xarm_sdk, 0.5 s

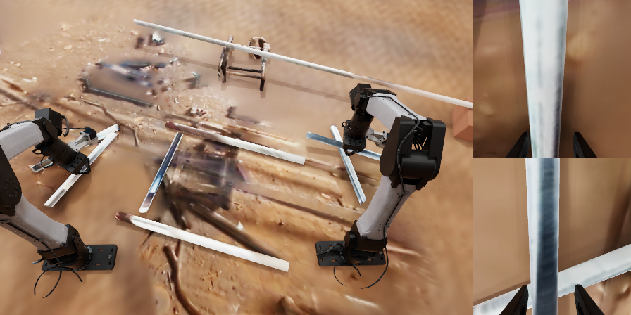R 348 -458 39, -7 -11 -99, -96 26 3, 46. L 287 459 18, 4 -5 -100, -50 -87 2, 41. Camera -125 -35 864, 47 -3 -88, -2 -100 2
right.set_servo_cartesian([348.3, -458.3, 38.7, 178.0, -7.2, -104.9])
right.set_gripper_position(411)
left.set_servo_cartesian([286.9, 458.9, 18.4, 178.7, -3.7, -29.8])
left.set_gripper_position(372)

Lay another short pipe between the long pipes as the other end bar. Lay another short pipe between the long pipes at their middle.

right.set_servo_cartesian([352.1, -459.5, 33.9, 178.7, -7.2, -105.2])
left.set_servo_cartesian([291.8, 459.6, 13.5, 179.5, -4.4, -29.8])
left.set_gripper_position(373)
